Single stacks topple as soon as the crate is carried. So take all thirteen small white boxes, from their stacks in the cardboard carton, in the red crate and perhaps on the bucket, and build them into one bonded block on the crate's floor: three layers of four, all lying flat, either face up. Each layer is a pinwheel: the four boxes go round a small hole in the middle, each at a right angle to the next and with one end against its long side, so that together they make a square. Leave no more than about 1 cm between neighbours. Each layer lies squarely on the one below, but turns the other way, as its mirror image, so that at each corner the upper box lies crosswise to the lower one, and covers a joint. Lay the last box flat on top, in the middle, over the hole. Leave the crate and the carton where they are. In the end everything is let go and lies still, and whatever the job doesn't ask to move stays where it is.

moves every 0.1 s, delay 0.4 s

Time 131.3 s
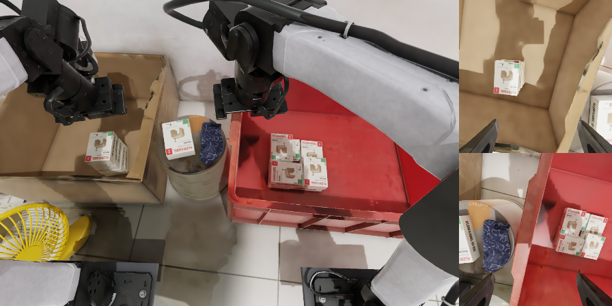C565 R508611324498597522599499512084 L432616326494596527598501519083

R461503493503498501500 L477524499499503499500
R461503493503498501500 L477525499499503499500
R461504493504498501500 L479527498498503499500
R460505493504498501500 L481529498498503499500
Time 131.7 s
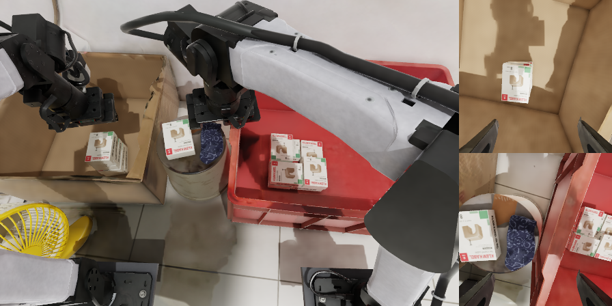C565 R495614320498598522599499516084 L423624327494597525598501518083

R462504494503499501500 L485528497498503499500
R466502496503499501500 L489526497498503498500
R472500497503499501500 L493522497499502498500
R481500499504500501500 L496519497
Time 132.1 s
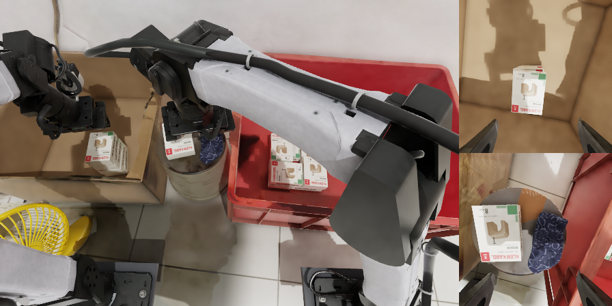C565 R484618317497598522598499519084 L415632328494597525599502516083

R489501500504500501500 L499517496
R493501502503500501500 L500515496
R496503501 L500513497
R497505500 L499512497
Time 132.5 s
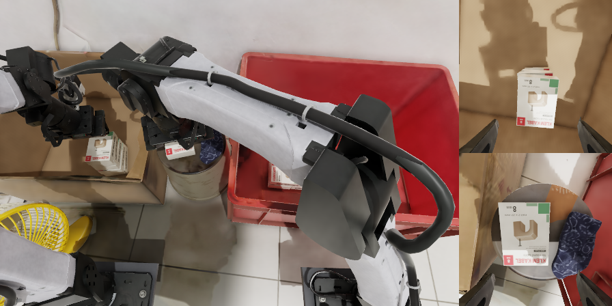C565 R475621314497598521598499521084 L411640328495597525599502514083

R498506499 L499511497
R498506500 L499512496
R498507499 L500511496
R498504499 L500508497
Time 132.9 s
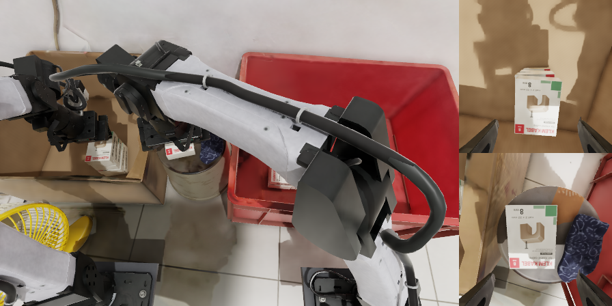C565 R473622315495597523598500521084 L411644328495597525599502513083

R498503499 L500505497
R497501500 L499503498
R497500500 L499502498
R497501500 L499502498
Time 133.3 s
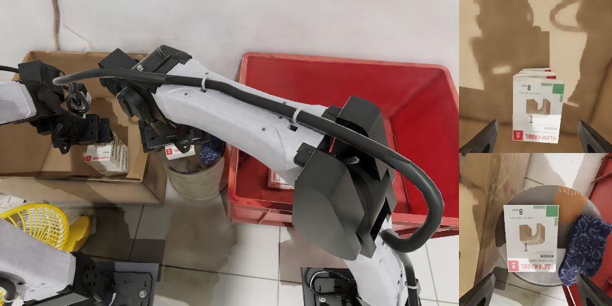C565 R473623315495597523598500521084 L411647328495597525599502513083

R497500500 L499502498
R497501500 L500502498
R498501499 L500502498
hold
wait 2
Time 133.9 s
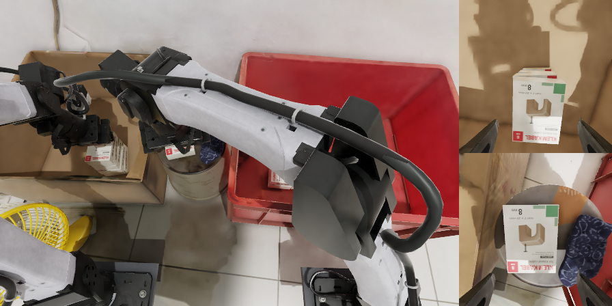C565 R473624315496597523598499521084 L411647327496597524599501513083

hold
R500507500 L500507499500501500500
R499513500 L500513499500502500500
R501516498 L501516497
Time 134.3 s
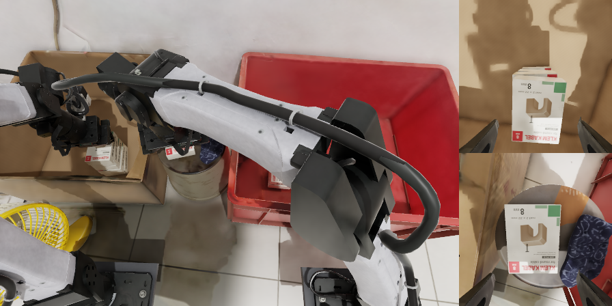C565 R472624314496597524598499521084 L411648327496597524599500514083

R502516498 L501514496498503500500
R502513498 L501510498
R501512498 L500508500
R501511498 L500508499
R501511498 L500509498500502500500
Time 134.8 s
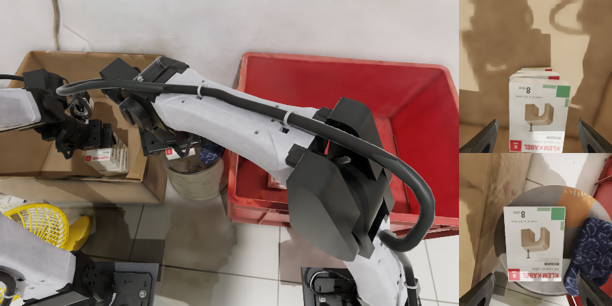C565 R472628315495597525598500521084 L411652327497597524599500512083

R501511498 L500509498
R501508498 L500506499
R502505498 L501502499
R502503498
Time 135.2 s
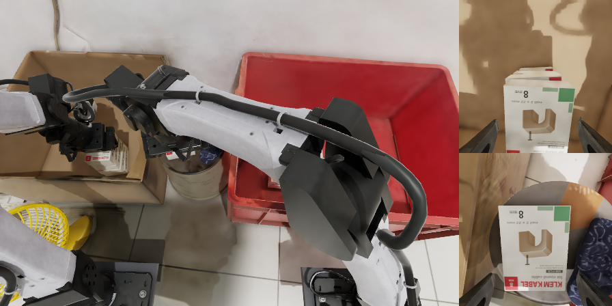C565 R472631315495597525598500521084 L411655327497597524599500511083

R501502499
hold
hold
hold
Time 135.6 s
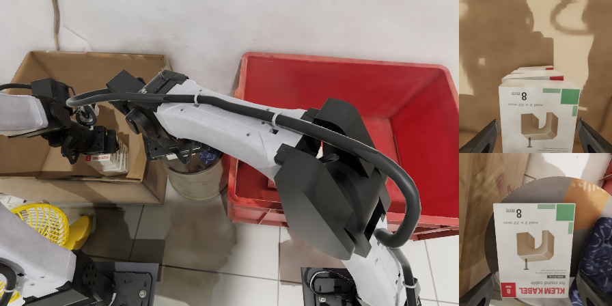C565 R472633314495597524598499521084 L411657326497597524600500510083

R501501499500500500470 L500499501500500500470
R501501499500500500470 L500499501500500500470
R500500499500500500486 L500499501501500500486
R501500499500500500490 L500499501501500500489
R501499499500500500490 L500499501500500500489
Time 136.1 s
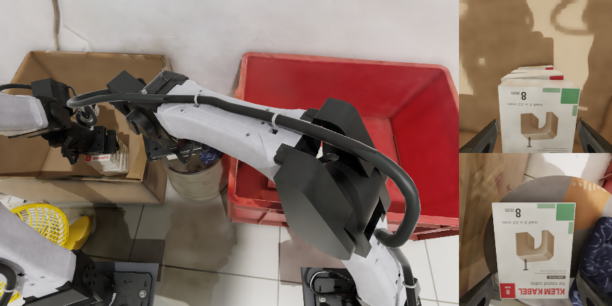C565 R472633314496597524598499521076 L411657326498597524600500510076

R501499499500500500490 L500499501500500500489
R500490500501500502490 L499492504502500501490
R499481501503500503490 L498486507505500502490
R499469501503500504490 L498474507505500502490
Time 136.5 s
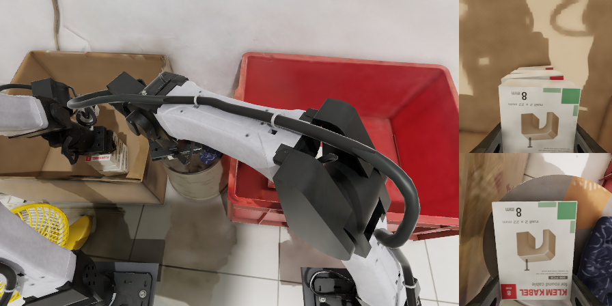C565 R472633314496597525598499521065 L411657326498597524600500510065

R499457501503500504490 L498463507505500502490
R507435504504500505490 L502454506505500502490
R512415509505500507490 L505450510506499502490
R505422513507500510490 L503459514507499502490
R507427517508499511490 L503462516507498502490
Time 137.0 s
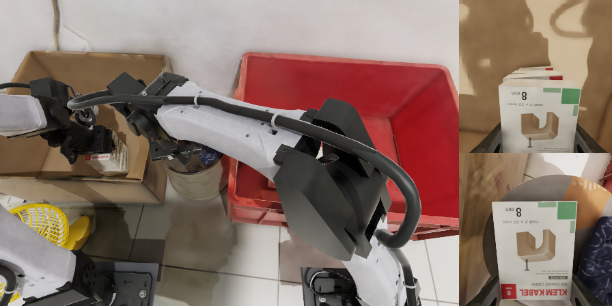C565 R473633314497597524598498521065 L412655326497597524600500510065

R515438515506499508490 L505465512505498502490
R521441513504498505490 L508463511505498502490
R515446512505498507490 L505465514506498502490
R519444513507498508490 L506460513506497503490
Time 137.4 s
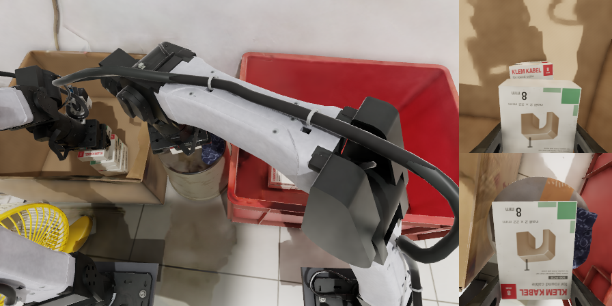C565 R477619313498597523598497521065 L413646324498597525600500510065

R527444512506498507490 L510455510505496502490
R534449514505498506490 L514450510506496503490
R536454516506498507490 L515447512508496503490
R537465514505499506490 L517449510507495503490
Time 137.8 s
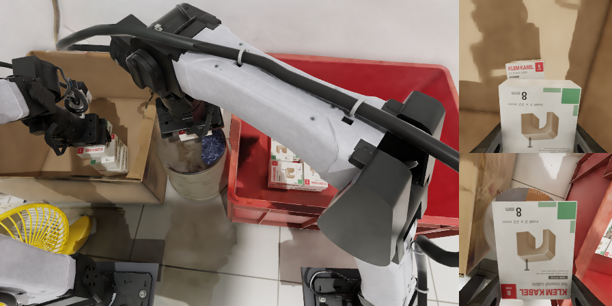C565 R483610315499597523598496520065 L416640324499597524599499510065

R539475510504501505490 L519451508506495503490
R537485510503509504490 L520454508506494503490
R536491510503516504490 L521456507506494502490
R534495511504521505490 L519462506506494502490
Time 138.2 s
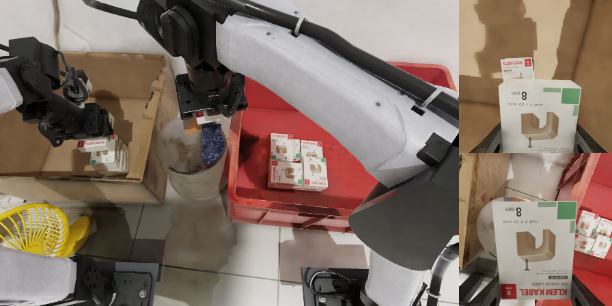C565 R494601320497597525598498518065 L422629323499597523599498511065

R535496512504526505490 L517467506506494502490
R535498512505528505490 L516471506505495502490
R534500513505529504490 L516473505504495502490
R533505512505528503490 L517474506505495503490
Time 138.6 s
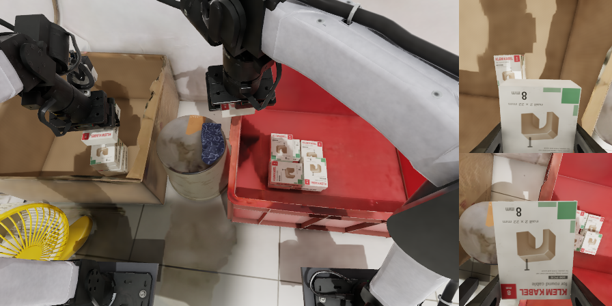C565 R506602323499597525600499508065 L430620323499597523599498512065

R531508512504528503490 L517476506505495503490
R530510511504527502490 L518478505504495502490
R529511512504527502490 L517480504504495502490
R528514512503527501490 L518483505504495502490
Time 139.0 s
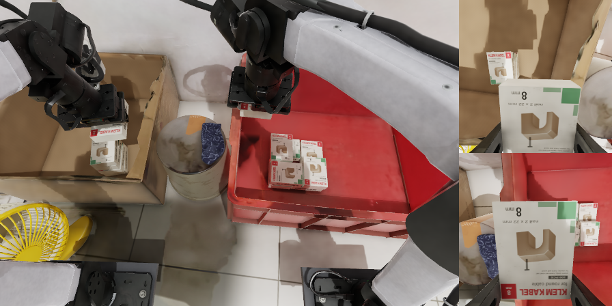C565 R516609326505597524598500482065 L437616323499598522599498514065

R529517512503527501490 L519485504504495502490
R529521512503528500490 L519487504503495502490
R530525510502529500490 L518490504503495502490
R529527510501530499490 L518492505502495502490
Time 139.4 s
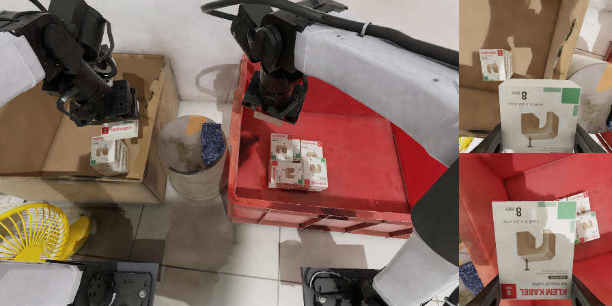C565 R524616328510597522590500457065 L444613322498598522599498516065

R529526510502530499490 L518496505502495503490
R528526511503530499490 L519497505502495503490
R529526510503531499490 L518498505502495503490
R529527510502531499490 L518498505502495502490
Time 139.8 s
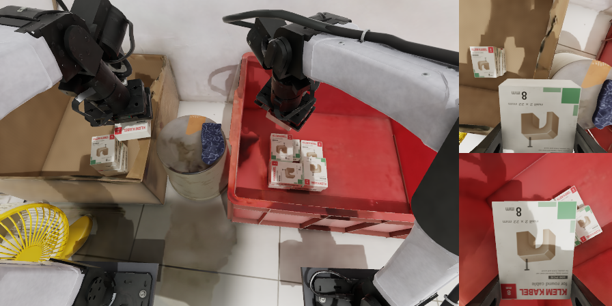C565 R532624330515597519576501435065 L451612322498597522599498517065

R528528509502531499490 L518498506503495502490
R527529509503530499490 L518498506504495502490
R526529509503530499490 L519499507504496502490
R526529508503530499490 L518501508505496502490
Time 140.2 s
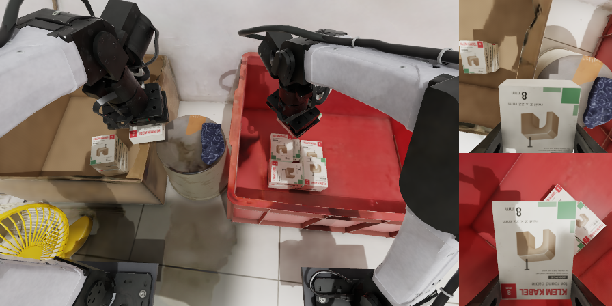C565 R539634332521597514554501416065 L458614321497598520598499518065

R526529508503530499490 L518504508504496502490
R523528508503529498490 L514506507504495502490
R520525507502526498490 L510508506503495502490
R515520508503522498490 L506507505503496502490
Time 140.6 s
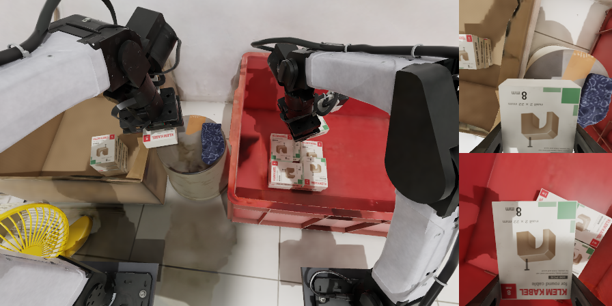C565 R546645334524597509527502404065 L464617320496598519598500519065

R510513512504515499490 L502511503502497503490
R507508515505509499490 L499514501501498503490
R505506515505505499490 L498516499500498504490
R505504514504504499490 L497514499500498504490
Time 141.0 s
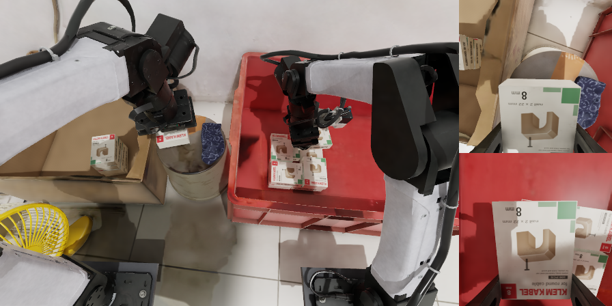C565 R552656334527596500501500400065 L469619321497598521598498521065

R505504512504503499490 L498512500501498504490
R505504511503502499490 L498511500501499504490
R505505510503502499490 L498511499501499503490
R506506508 L497511499500499503490
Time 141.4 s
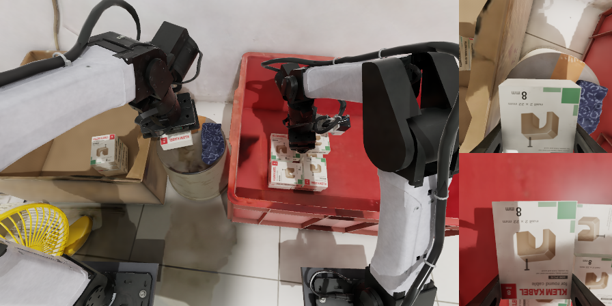C565 R553661334527596499492501400065 L470623321497598522597498522065

R506504507 L497508499500499503490
R507501506 L498505500500499503490
R507499506 L498503501501499503490
R507499506 L498503501501499503490
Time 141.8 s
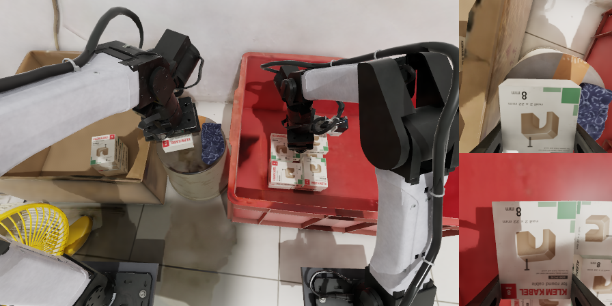C565 R552663335527596500491503400065 L470626321497597522597498523065

R507499506 L498503501501499503490
R506499506 L498503500501499503490
R505499506 L498503500500499503490
R503498506 L498501500
R500497506
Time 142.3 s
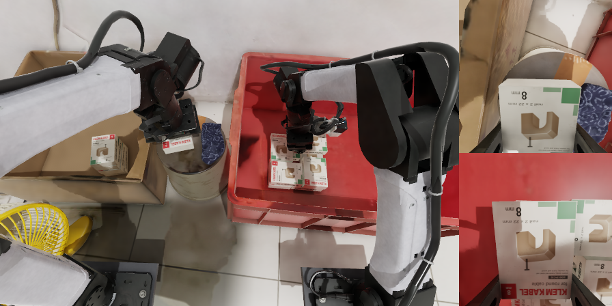C565 R552664336527596501491503400065 L470627321497597522597498523065

R499497505
R499498503
hold
hold
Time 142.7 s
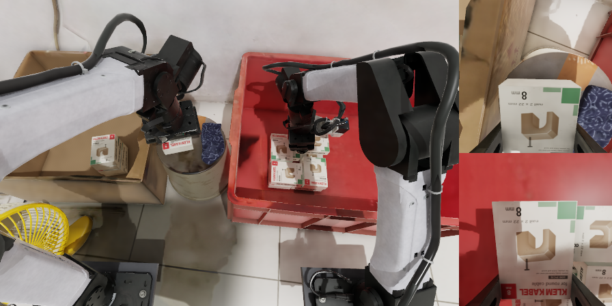C565 R554664336528596500490503401065 L469628321494597522597500523065

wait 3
L501498501
R500507500 L501503501
R500514500 L502507501
R501518499 L501509500
R502519495 L501512500
R502514495 L499512498
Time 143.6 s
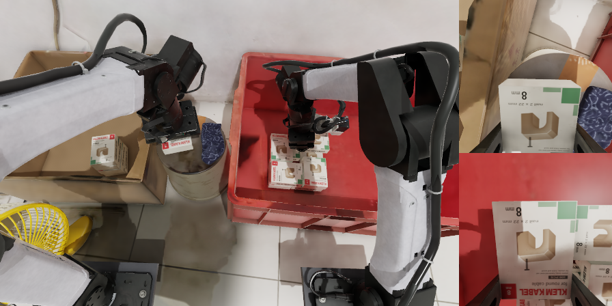C565 R554664337528596502490505401065 L469628321494597522597501524065

R501510494497499500490 L499514496
R500508492497499501490 L499515496
R499507491496499502490 L499516496
R497507490496499503490 L498516496
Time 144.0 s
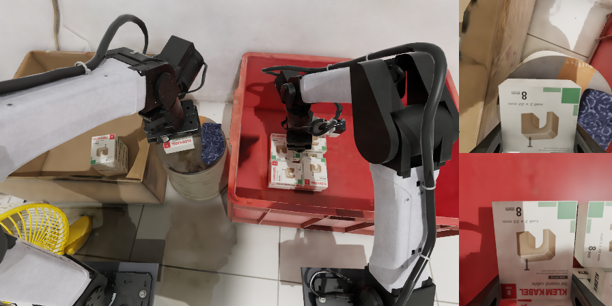C565 R554668338528596503490506401065 L470628322494597523597500524065

R497508489495499503490 L498515496
R497507490496499503490 L498512496
R498507491496499502490 L498510496
R499506491497499502490 L498508497
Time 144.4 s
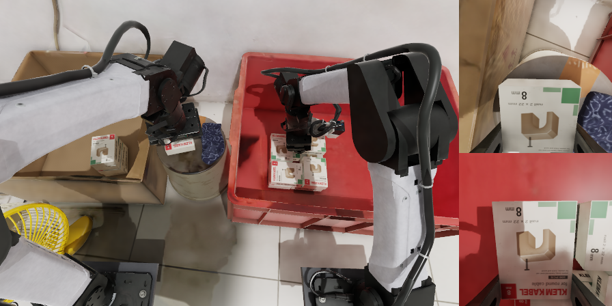C565 R554669338528596502490505401065 L470631322494597523597500523065

R499505492497499501490 L499507497
R499505491496499501490 L498507497
R500505492497499501490 L498507497
R500504493 L499506497
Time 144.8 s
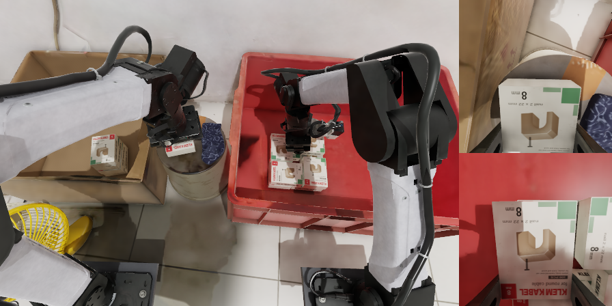C565 R553670338526596502490504401065 L470633322494597523597500523065

R500503494 L499504498
R500501497
hold
hold
